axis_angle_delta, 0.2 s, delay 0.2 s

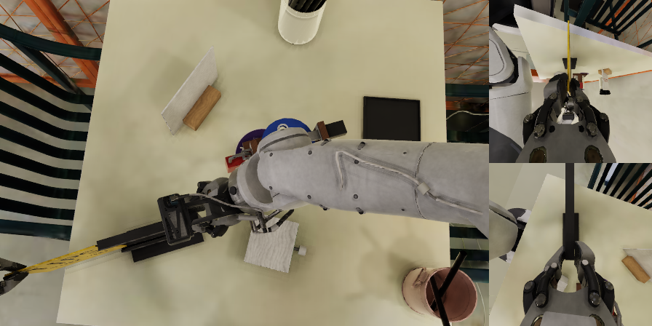R 286 81 160, -26 65 -71, 93 36 -1, 17. L 175 374 134, 22 -61 -76, 94 35 -1, 3. Camera 215 -20 915, 23 2 -97, 7 -100 0

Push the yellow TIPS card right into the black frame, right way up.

right position: 0.0 0.0 0.0; gripper: 0.0
left position: 0.3 0.1 0.1; rotation: 0.71 0.69 -0.09 3.7; gripper: 0.0
